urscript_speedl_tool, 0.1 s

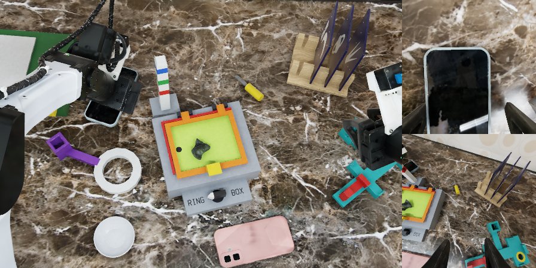R 283 613 298, -28 66 70, 92 -1 38, 43. L -162 832 460, 13 93 35, 94 0 -33, 93. Camera 850, 3 92 40, 100 -4 0

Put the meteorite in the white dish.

speedl(in_tool([0.000, 0.000, 0.000, 0.00, 0.00, 0.00]), a=5) # right
rq_move(136) # right
speedl(in_tool([0.005, -0.001, -0.060, 0.00, 0.00, 0.00]), a=5) # left
rq_move(0) # left
